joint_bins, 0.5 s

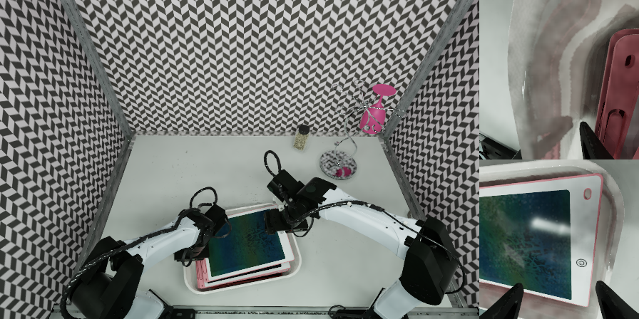R joints 45 96 76 -57 -6 35, 235 -42 113, 8 23 -97, 20 -96 -21, 72. L joints -35 82 44 -59 -19 -46, 181 244 37, 7 34 -94, 18 -93 -32, 34. Camera -120 75 882, 63 0 -77, 1 -100 0

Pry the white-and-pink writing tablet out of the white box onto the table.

131 131 130 126 132 129 205 125 131 128 130 127 127 82
